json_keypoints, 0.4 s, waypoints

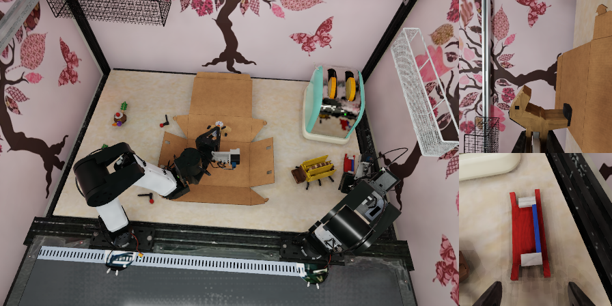R 248 -469 30, 70 -13 -71, -18 -98 0, 58. L 325 21 171, 94 -35 0, 0 0 -100, 17. Camera -184 -35 915, 50 1 -87, 6 -100 2
{"right": {"points": [164.9, -454.1, 114.8, 255.3, -431.1, 29.9, 241.2, -507.7, 29.9]}, "left": {"points": [212.2, 63.5, 170.7, 324.6, 21.3, 152.7, 324.5, 21.3, 189.3]}}

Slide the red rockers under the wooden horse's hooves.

{"right": {"points": [169.8, -455.0, 109.9, 260.2, -432.1, 25.0, 246.3, -508.4, 24.9]}, "left": {"points": [212.2, 63.5, 170.7, 324.6, 21.3, 156.5, 324.5, 21.3, 185.5]}}
